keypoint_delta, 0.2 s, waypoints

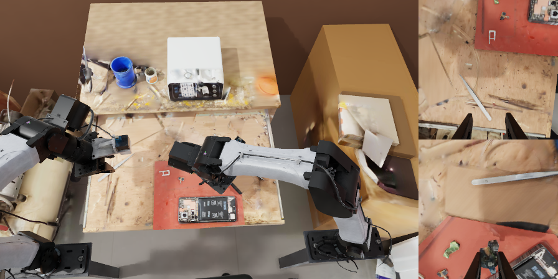R 46 837 290, 11 97 22, 76 6 -65, 21. L -238 764 298, 41 91 9, 16 3 -99, 39. Camera 885, 3 90 44, 100 -3 0

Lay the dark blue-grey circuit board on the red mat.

R486523494520500487489497514 L500500501501500494499500503
